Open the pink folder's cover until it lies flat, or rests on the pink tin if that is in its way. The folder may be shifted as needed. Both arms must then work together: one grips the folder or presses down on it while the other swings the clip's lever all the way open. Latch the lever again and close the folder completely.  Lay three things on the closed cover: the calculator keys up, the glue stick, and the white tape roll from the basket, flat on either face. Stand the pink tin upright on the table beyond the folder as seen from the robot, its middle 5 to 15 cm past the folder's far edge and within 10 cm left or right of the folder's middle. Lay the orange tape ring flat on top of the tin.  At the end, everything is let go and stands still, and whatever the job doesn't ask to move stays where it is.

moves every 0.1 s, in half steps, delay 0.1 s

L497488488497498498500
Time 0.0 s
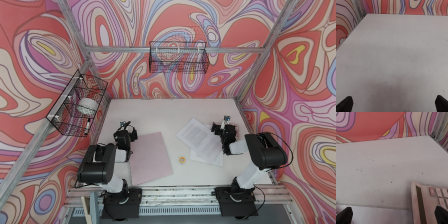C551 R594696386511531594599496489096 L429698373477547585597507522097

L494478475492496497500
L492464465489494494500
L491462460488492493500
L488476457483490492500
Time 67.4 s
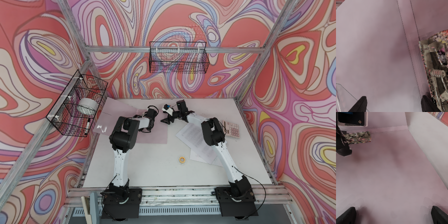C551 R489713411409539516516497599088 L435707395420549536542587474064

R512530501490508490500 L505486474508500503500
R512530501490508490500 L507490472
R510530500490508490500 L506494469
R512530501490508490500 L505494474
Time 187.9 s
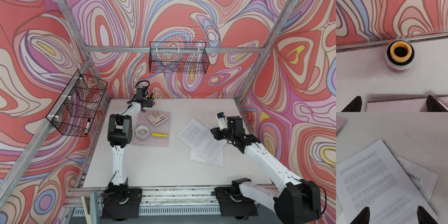C551 R574677362479568570595498531056 L460693433509572569599500487076

L481428447517500498500
L484438449514502498500
L482438445513502500500
L482442442513502500500
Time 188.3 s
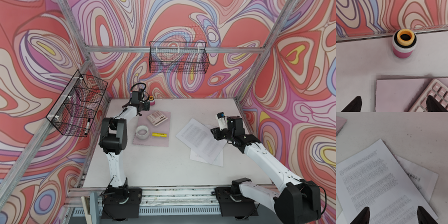C551 R574677362479568570595498531056 L455687423508570571599500489076

L486454443508502499500
L484450442508504499500
L486452446511504499500
L486458443508504499500
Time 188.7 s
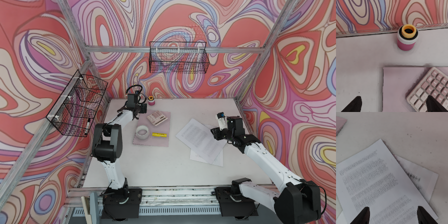C551 R574677362479568570595498531056 L451682413507569572600500491076

L494466462508504499500
L498466473508506499500
L500474474506506499500
L498478470504506501500
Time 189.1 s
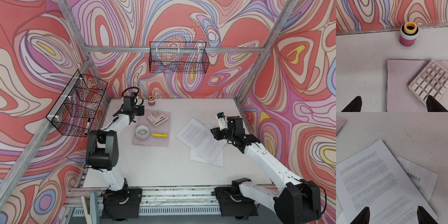C551 R574677362479568570595498531056 L448679405506568573600500491076

L498476473504504501500
L500478477506504499500
L500480480503504500500
L499484482
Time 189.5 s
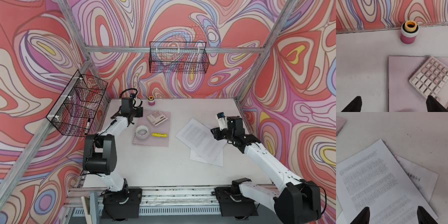C551 R574677362479568570595498531056 L447677402506567574600500492076

L499484482503506500500
L502486478
L504490482
L506488489
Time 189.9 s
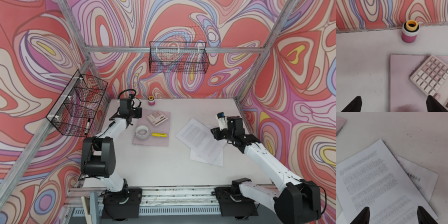C551 R574677362479568570595498531056 L446676400506566575600500492076

L506492492
L506494492
L506494492
L508494493
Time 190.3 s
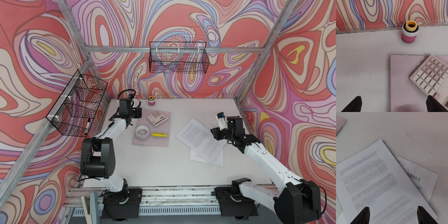C551 R574677362479568570595498531056 L446675399506566575600500491076

L507494495
L504496495
L502500497
hold
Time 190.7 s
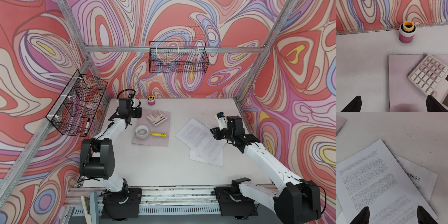C551 R574677362479568570595498531056 L447674399508565575599500489076

hold
hold
hold
hold
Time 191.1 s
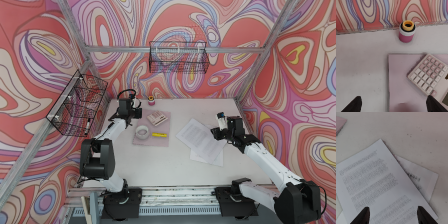C551 R574677362479568570595498531056 L447675399508566575599500489076

hold
hold
hold
hold
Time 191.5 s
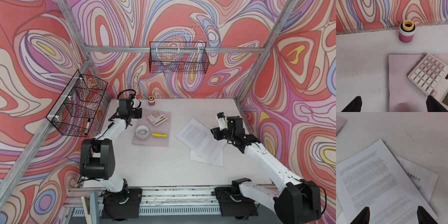C551 R574677362479568570595498531056 L447675399508566575599500489076

hold
hold
hold
hold
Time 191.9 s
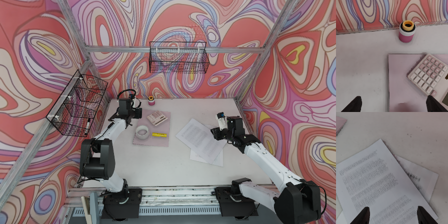C551 R574677362479568570595498531056 L447675399508566575599500489076

hold
hold
hold
hold
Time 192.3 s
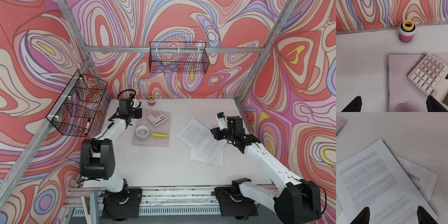C551 R574677362479568570595498531056 L447675399508566575599500489076

done
